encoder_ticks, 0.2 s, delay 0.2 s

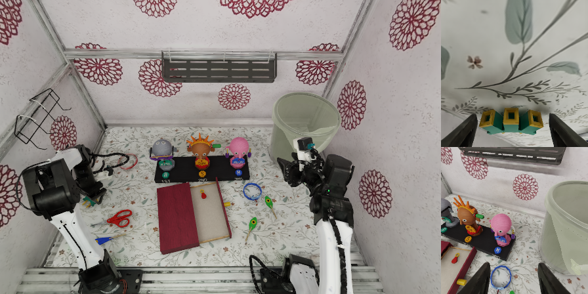R joints -16 50 52 -26 -36 -14, 298 -285 309, 87 36 -32, 39 -92 1, 52. L joints 24 122 86 -63 -12 53, 312 479 19, -21 13 -97, -50 -86 0, 79. Camera -134 -58 887, 64 -1 -77, -1 -100 1
1867,2615,2635,1748,1636,1889,52,2317,3435,3026,1330,1907,2646,79

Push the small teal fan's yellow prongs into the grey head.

1867,2615,2635,1748,1636,1889,52,2320,3442,3027,1331,1906,2651,80
